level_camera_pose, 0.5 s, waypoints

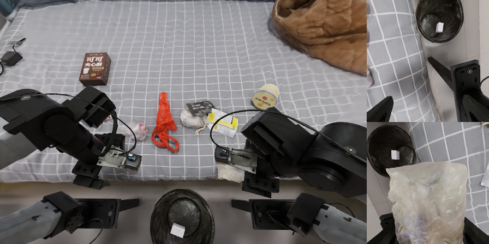R 163 446 59, -17 98 3, 24 1 97, 77. L -198 447 66, 15 97 -21, -20 -18 -96, 91. Camera 1113, -1 91 41, 100 1 0
R541612265483598503524501597077 L451612267515597479480482404091

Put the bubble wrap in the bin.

R515620238480596518491480598071 L457616299519598494486497401092
